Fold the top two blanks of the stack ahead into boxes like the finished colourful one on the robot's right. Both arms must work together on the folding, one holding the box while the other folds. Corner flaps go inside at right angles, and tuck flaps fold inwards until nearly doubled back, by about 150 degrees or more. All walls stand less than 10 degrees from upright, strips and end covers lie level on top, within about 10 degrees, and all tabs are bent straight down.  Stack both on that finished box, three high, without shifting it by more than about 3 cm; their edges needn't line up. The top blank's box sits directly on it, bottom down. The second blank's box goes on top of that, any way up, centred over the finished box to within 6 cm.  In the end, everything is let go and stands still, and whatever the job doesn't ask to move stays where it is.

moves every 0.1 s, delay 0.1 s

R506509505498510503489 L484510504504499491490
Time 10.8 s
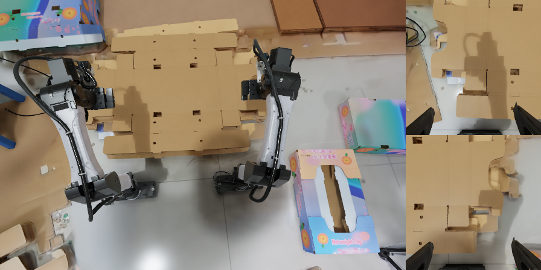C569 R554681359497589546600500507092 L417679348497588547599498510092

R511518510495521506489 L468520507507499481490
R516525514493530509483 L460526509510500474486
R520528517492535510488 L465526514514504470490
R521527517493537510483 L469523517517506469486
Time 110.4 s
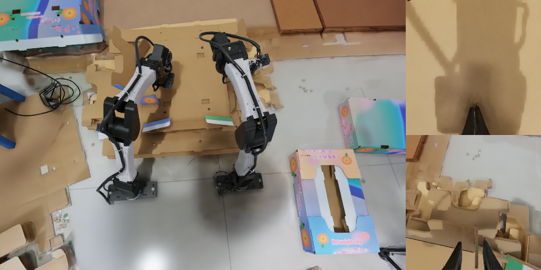C569 R551688379559575529526516405023 L466731401510593536596500474000

R488495503503499501500 L501506496
R492498510507498502500 L501505496
R497500513505499501500 L501506496
R498500511 L501505496
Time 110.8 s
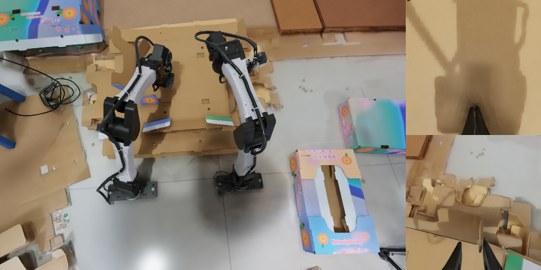C569 R548686380557575533529519406023 L466731401510593536596500474000

R499501507 L501506496
R500502506 L501505496
R491490496505496500500 L501506496
R481476488510493501500 L501506496
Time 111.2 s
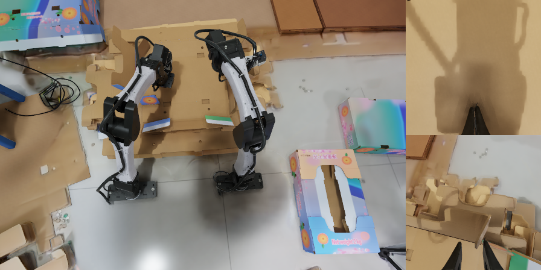C569 R547686382557575534530520407023 L466731401510593536596500474000

R483480482509484498500 L501506496
R494488477506478495500 L501505496
R503500474501474490496 L501506496
R503507475497471487500 L501506496
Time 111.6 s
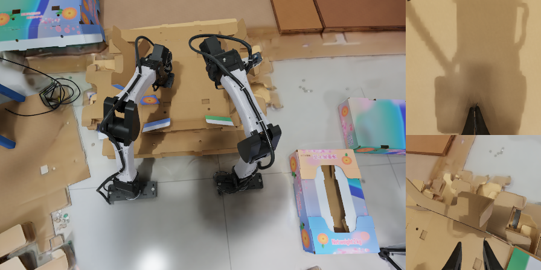C569 R541681378549570552545530416022 L466731401510593536596500474000

R500511476495469485495 L501505496
R499513477494468485500 L501506496
R497514476494467485500 L501505496
R496514477494466486500 L501505496
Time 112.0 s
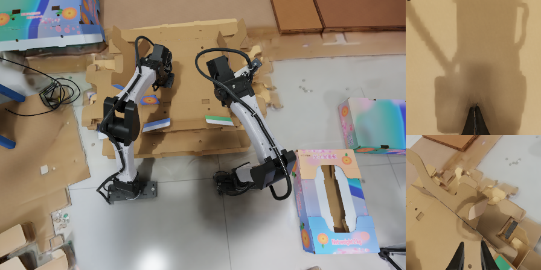C569 R542683371540564566571524433017 L466731401510593536596500474000

R495516477494465486495 L501505497
R495518478495465486495 L501505496
R497523478495465487495 L501506496
R499525479495465487500 L501505496
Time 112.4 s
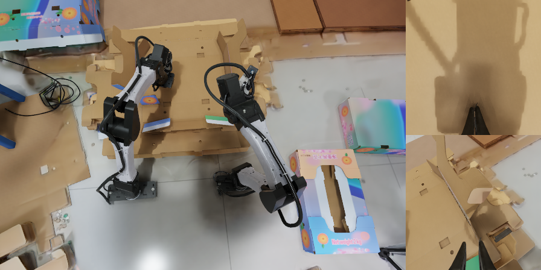C569 R541686363525560576591513460012 L466731401510593536596500474000

R506535479495464489500 L501506496
R510543479496464490500 L501506496
R516554480496466493490 L501506496
R517558483497466496490 L501506496
